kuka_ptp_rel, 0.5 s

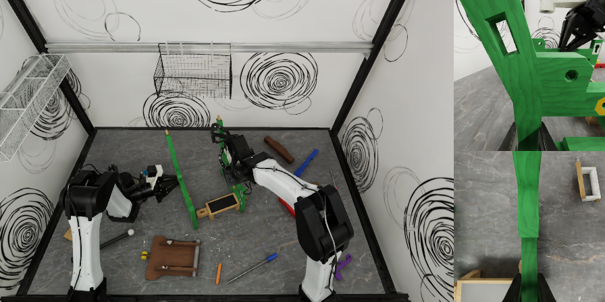R joints 28 106 80 -34 2 5, 406 -88 120, 46 20 -86, 39 -92 -1, 14. L joints -5 133 47 84 63 2, 414 123 75, 38 -92 0, -92 -38 0, 22. Camera -125 -53 897, 64 -1 -77, -1 -100 1

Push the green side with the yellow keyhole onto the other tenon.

R: GRIP(0.0)
L: PTP_REL {A1 -1.86, A2 0.53, A3 1.57, A4 -0.86, A5 -1.86, A6 -0.16}
L: GRIP(0.0)
